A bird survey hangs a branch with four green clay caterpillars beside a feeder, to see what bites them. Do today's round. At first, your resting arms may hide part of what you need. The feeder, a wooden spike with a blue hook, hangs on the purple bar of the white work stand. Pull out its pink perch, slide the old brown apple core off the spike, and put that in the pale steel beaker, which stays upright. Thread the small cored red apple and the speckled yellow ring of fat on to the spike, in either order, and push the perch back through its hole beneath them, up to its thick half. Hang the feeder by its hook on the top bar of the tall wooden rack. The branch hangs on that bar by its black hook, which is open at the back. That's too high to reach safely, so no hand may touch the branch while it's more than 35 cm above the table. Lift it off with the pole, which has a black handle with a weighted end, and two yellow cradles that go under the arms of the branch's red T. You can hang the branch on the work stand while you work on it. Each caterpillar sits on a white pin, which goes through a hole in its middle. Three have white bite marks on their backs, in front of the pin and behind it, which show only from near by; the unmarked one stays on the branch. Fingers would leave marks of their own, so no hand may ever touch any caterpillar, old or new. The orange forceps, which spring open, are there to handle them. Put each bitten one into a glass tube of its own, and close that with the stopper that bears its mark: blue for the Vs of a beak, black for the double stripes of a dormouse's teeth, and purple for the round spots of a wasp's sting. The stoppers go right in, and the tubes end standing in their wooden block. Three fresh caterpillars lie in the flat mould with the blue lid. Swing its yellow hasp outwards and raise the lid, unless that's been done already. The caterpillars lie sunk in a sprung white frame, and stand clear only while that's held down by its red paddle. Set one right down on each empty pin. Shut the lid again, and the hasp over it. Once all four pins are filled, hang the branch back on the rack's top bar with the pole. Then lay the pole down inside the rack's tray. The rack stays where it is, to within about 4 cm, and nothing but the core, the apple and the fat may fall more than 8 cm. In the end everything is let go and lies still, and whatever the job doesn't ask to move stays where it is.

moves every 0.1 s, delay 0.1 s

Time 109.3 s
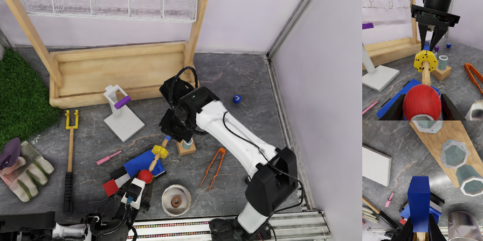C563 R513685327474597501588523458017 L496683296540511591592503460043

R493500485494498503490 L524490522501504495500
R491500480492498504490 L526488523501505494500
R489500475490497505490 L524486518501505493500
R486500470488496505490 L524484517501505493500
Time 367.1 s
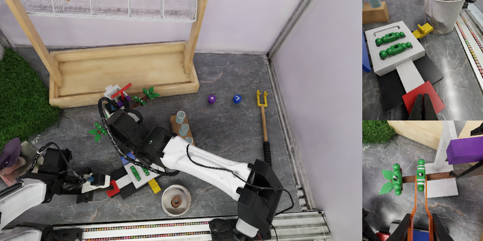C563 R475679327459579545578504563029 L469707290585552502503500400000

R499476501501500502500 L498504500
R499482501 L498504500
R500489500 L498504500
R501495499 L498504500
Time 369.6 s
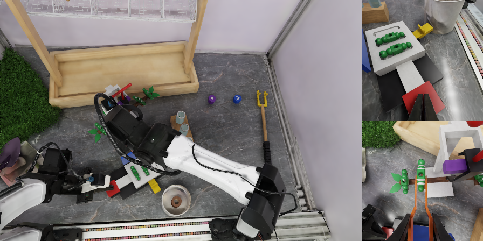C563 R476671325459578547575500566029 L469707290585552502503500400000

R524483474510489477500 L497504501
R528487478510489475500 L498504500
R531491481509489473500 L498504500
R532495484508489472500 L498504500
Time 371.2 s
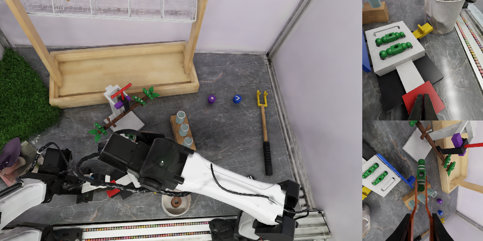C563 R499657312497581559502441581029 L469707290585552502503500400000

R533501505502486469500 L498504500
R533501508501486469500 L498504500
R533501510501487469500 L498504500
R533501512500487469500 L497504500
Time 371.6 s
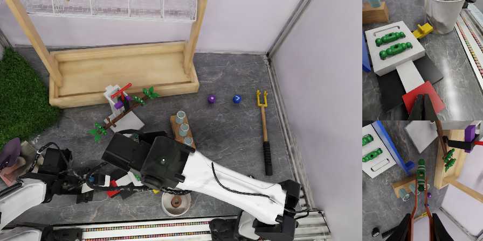C563 R505656314506579561478441578029 L469707290585552502503500400000

R533502512499487468500 L497504500
R532504514498486468500 L498504500
R532505515497486467500 L498504500
R531507517496486467500 L498504500
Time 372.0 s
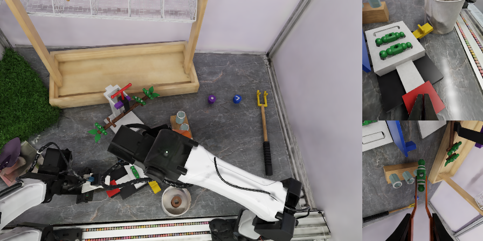C563 R511655319514576563456448573029 L469707290585552502503500400000

R531509517496486466500 L498504500
R530512519495486466500 L498504500
R530516521494486465500 L498504500
R529518525493486465500 L497504501
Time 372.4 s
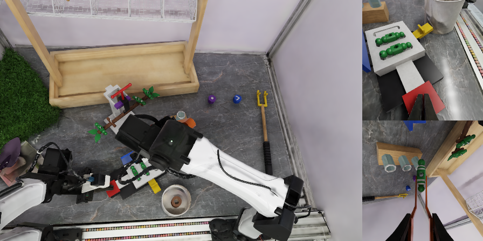C563 R517655324522573565439459567029 L469707290585552502503500400000

R527520528493486465500 L497504500
R524522530492486466500 L498504500
R521523529492487468500 L498504500
R517520522493490473500 L498504500
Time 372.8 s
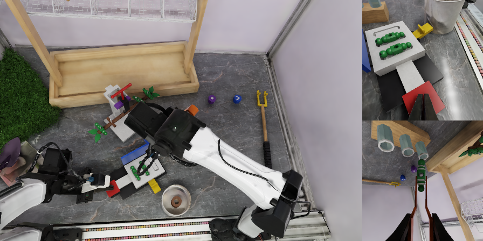C563 R523657333530569566424476560028 L469707290585552502503500400000

R512522518494492478500 L498504500
R509523514496494482500 L498504500
R508525512496496484500 L498504500
R508523509496497486500 L497504501
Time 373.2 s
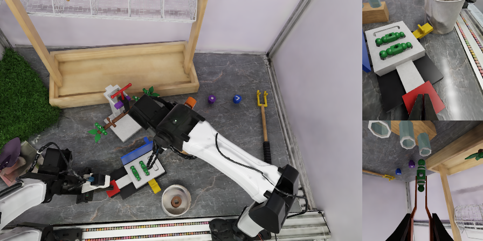C563 R524660340533566568416487553028 L469707290585552502503500400000

R509522505496499487500 L497504500
R510522501496499488500 L498504500
R512524499495500487500 L498504500
R512524498495500488500 L498504500
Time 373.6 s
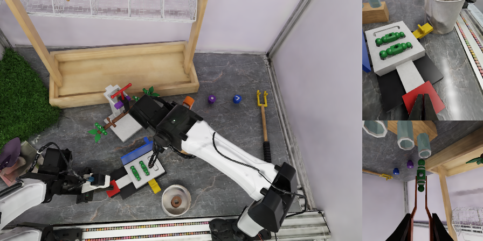C563 R524662341533565568415489552028 L469707290585552502503500400000

R513522498495501488500 L498504500
R513520498495501488500 L498504500
R512517498496501489500 L498504500
R512516498496501489500 L497504501
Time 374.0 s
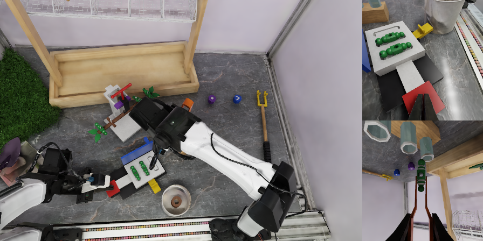C563 R524665341534565568415491551028 L469707290585552502503500400000

R512516498496501489500 L497504500
R512514498496501489500 L498504500
R512514498496501489500 L498504500
R510513498496501491500 L498504500
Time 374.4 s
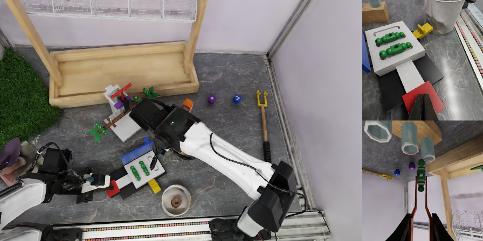C563 R525666341536564568415494552028 L469707290585552502503500400000

R508509498496501493500 L498504500
R505504498498501496500 L498504500
R503500498 L498504500
L497504501
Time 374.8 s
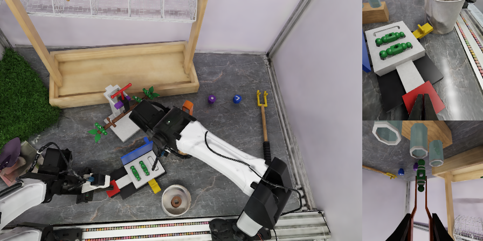C563 R527669341540564566415500552028 L469707290585552502503500400000

L497504501
L498504500
L498504500
L498504500
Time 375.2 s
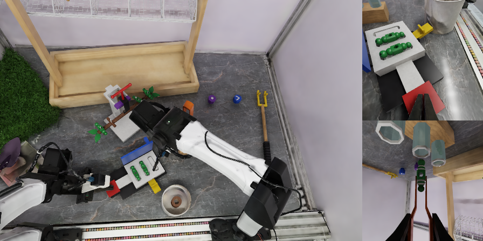C563 R527669340541563565415501553028 L469707290585552502503500400000

L498504500
L498504500
L498504500
L497504501
R497501498 L498504500
R495502497 L498504500
R496504496 L498504500
R496505495 L497504500
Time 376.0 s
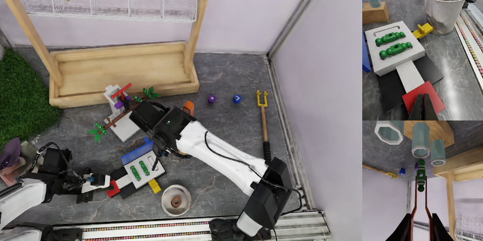C563 R527669340541563565415500553028 L469707290585552502503500400000

R496505495 L497504500
R498505496 L498504500
R499508497 L498504500
R499511498 L498504500
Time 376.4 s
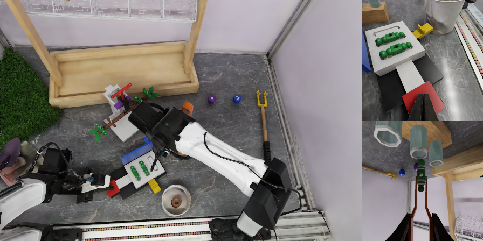C563 R527669340541563566416498554028 L469707290585552502503500400000

R498514498 L498504500
R497515499 L498504500
R497515499 L498504500
R496515500 L497504501
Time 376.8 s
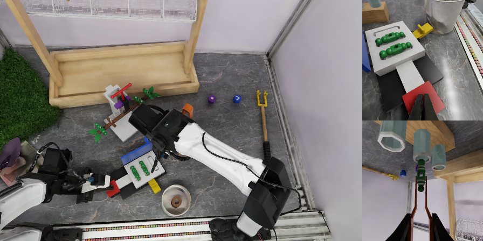C563 R527672339542564565416501554029 L469707290585552502503500400000

R496512500501499501500 L497504500
R497512500501498500500 L498504500
R498513499500498500500 L498504500
R498511499 L498504500
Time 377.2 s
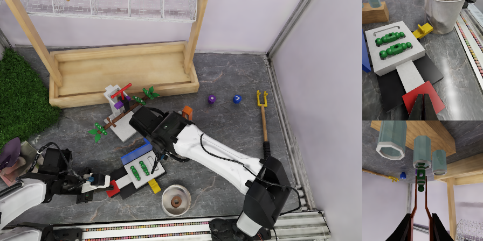C563 R527675339542564565416501554028 L469707290585552502503500400000

R497506500 L498504500
R497503500 L498504500
R497502499 L498504500
R498503499 L497504501
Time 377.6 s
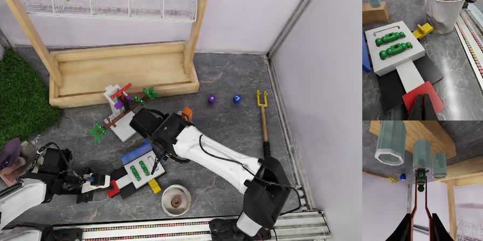C563 R527676339541563565416500554029 L469707290585552502503500400000

R498503499 L497504501
R498502499 L498504500
R498500499 L498504500
L498504500
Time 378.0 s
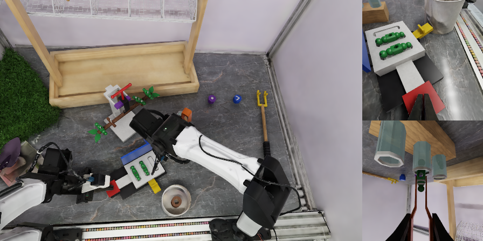C563 R527677339541563565415501553028 L469707290585552502503500400000

L498504500
L498504500
L498504500
L498504500
L498504500
R500499499500500500506 L497504501
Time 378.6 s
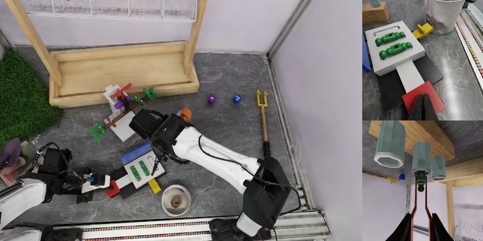C563 R527677339541563566415501552029 L469707290585552502503500400000

R500499499500500500506 L497504500
L498504500
L498504500
L498504500
